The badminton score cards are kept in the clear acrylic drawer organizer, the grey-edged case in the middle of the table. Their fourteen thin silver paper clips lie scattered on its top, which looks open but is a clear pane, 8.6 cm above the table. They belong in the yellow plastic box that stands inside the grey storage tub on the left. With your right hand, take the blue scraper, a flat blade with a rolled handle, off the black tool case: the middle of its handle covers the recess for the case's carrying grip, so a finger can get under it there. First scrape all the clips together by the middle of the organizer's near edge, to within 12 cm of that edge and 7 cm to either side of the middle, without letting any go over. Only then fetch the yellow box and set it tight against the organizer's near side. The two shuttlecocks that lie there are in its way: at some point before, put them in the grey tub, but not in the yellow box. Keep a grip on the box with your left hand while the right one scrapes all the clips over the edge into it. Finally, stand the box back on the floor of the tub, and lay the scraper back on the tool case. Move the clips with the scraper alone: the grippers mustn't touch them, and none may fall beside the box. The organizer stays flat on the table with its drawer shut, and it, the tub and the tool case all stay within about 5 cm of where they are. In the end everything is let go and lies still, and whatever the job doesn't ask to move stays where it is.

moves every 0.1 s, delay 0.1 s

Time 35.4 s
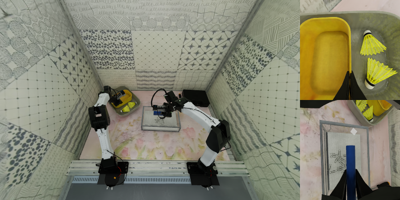C551 R520677361459587526504473596019 L430702407540583539566503425004

R501503498 L520429447502506499498
R501503498 L525444424501509499498
R501503498 L527450417503512499498
R501503498 L528457419506514499498
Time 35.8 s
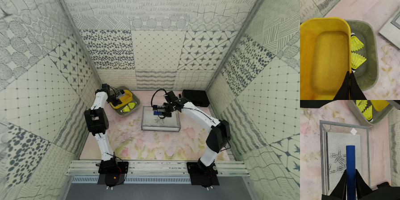C551 R520677361459587526504473596019 L435688389541585533562500422004

R501503498 L529463421507515499498
R501503498 L533466421507516498498
R501503498 L536468422507517497498
R501503498 L541471423507518496498
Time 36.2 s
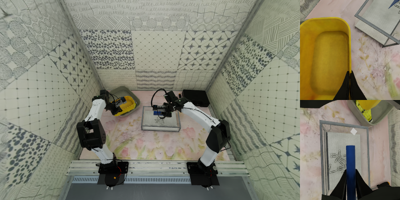C551 R520677361459587526504473596019 L443682364544585528552501415004

R501503498 L544474423506518496498
R501503498 L548478423505518496498
R501503498 L551481424504518496498
R501503498 L554485426503518495498
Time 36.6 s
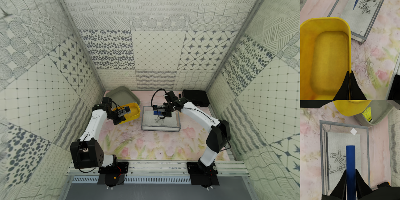C551 R520677361459587526504473596019 L454679344548585523538503408004

R501503498 L555488429502517495498
R501503498 L555492432501515496498
R501503498 L554494436500513497498
R501503498 L553496441501511498498
